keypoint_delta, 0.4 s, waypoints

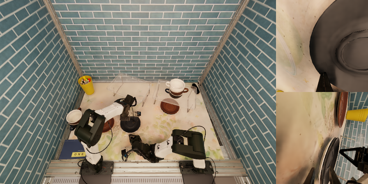R -47 856 314, -55 45 70, -28 -89 35, 27. L -92 841 471, -2 96 30, -1 29 -96, 0. Camera 892, 0 76 65, 100 0 0

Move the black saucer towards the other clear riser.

R503490504502496509503485509 L501518500499500496499501496
